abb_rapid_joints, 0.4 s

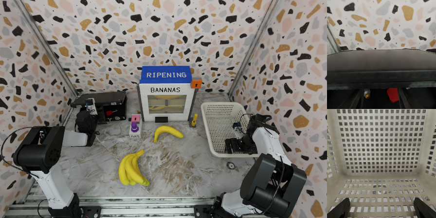R joints -28 88 63 -58 -3 -28, 254 -434 92, 13 -1 -99, -1 -100 0, 95. L joints 0 113 47 55 -6 0, 512 317 117, 98 9 -19, 9 -100 0, 51. Camera -60 -57 795, 64 -2 -77, -1 -100 1
T_ROB_R: MoveAbsJ [-28.2,88.3,62.7,-58.2,-2.9,-27.7], vmax, fine, tool0;
T_ROB_R: g_MoveTo 94.8;
T_ROB_L: MoveAbsJ [-0.4,113.2,47.1,54.8,-5.9,-0.5], vmax, fine, tool0;
T_ROB_L: g_MoveTo 50.6;

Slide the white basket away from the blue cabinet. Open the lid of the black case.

T_ROB_R: MoveAbsJ [-33.0,80.9,56.3,-62.8,-2.3,-33.8], vmax, fine, tool0;
T_ROB_L: MoveAbsJ [0.7,109.9,59.9,43.3,-4.5,0.2], vmax, fine, tool0;
T_ROB_L: g_MoveTo 49.9;
